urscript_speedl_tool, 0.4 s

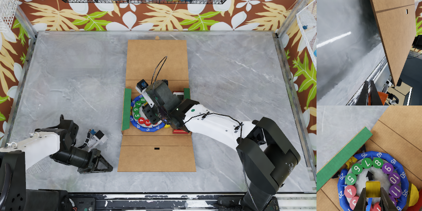R -29 778 348, -42 79 45, 73 0 68, 21. L -167 814 129, 79 57 -21, 59 -81 0, 0. Camera 854, 0 91 41, 100 0 0

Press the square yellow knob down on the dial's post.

speedl(in_tool([-0.013, 0.001, 0.016, 0.00, 0.00, 0.00]), a=5) # right
rq_move(255) # right
speedl(in_tool([0.000, 0.000, 0.000, 0.00, 0.00, 0.01]), a=5) # left
rq_move(255) # left
